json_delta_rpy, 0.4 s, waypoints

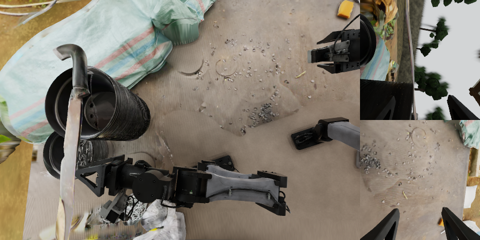R 240 -212 297, 44 30 -85, 90 -20 39, 61. L 125 489 460, 45 89 5, -18 3 98, 75. Camera 75 188 944, 19 10 -98, -31 -94 -16

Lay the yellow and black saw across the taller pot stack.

{"right": {"position": {"x": 0.4, "y": 0.9, "z": 0.8}, "rotation": {"roll": -0.1, "pitch": 0.2, "yaw": 0.6}, "grip": 0.68}, "left": {"position": {"x": 0.3, "y": 2.1, "z": -7.0}, "rotation": {"roll": -1.4, "pitch": 1.0, "yaw": -0.2}}}
